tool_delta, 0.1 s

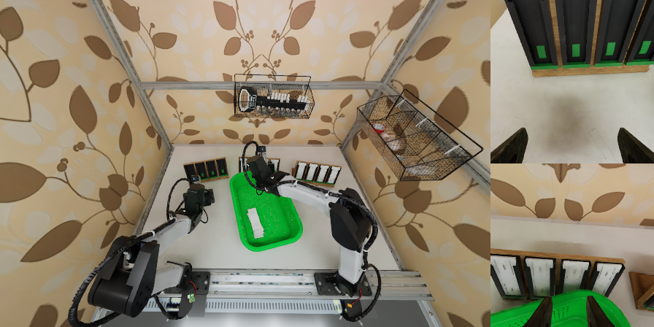R 81 624 508, 9 48 87, 99 -11 -4, 33. L -223 714 401, -15 60 79, 98 0 18, 86. Camera 792, -1 77 63, 100 1 0

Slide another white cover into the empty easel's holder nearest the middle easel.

R538538478502507511510 L502515477505491498494
